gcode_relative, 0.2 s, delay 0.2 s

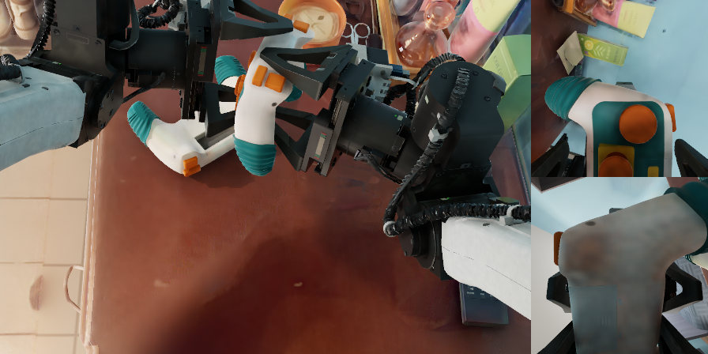R 352 -54 195, 52 85 -7, -28 9 -96, 65. L 384 -59 180, 3 -99 -13, 29 -11 95, 94. Camera 3 0 703, 44 -8 -89, -4 -100 7

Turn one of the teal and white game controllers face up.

T1 G91 G1 X0.0 Y0.0 Z0.0 A0.0 B0.0 C0.0 S47.6
T2 G91 G1 X0.0 Y0.3 Z0.6
